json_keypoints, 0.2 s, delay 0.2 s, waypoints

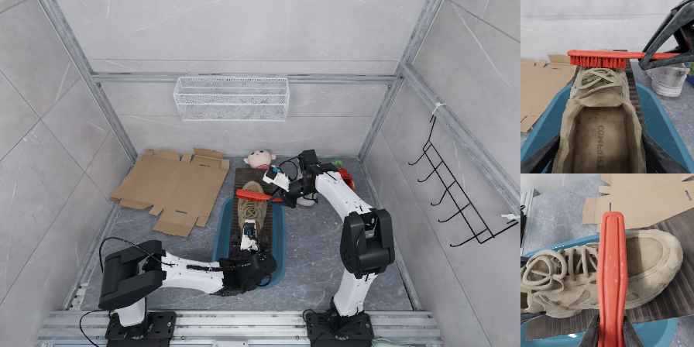R 358 -98 184, 6 76 -65, 96 -22 -17, 19. L 256 -27 148, 98 -2 -22, -2 -100 -1, 71. Camera -129 -52 899, 65 -1 -76, 0 -100 1
{"right": {"points": [350.9, -188.7, 262.1, 339.1, -93.6, 187.2, 376.7, -102.3, 180.4]}, "left": {"points": [139.2, -24.4, 173.9, 255.2, -72.6, 147.5, 257.4, 18.3, 148.0]}}

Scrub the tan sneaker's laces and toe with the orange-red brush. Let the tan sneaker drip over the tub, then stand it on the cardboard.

{"right": {"points": [321.0, -194.9, 257.7, 307.9, -103.4, 180.6, 326.2, -108.3, 174.2]}, "left": {"points": [139.1, -25.1, 174.2, 255.7, -52.6, 148.1, 256.7, -2.2, 147.9]}}
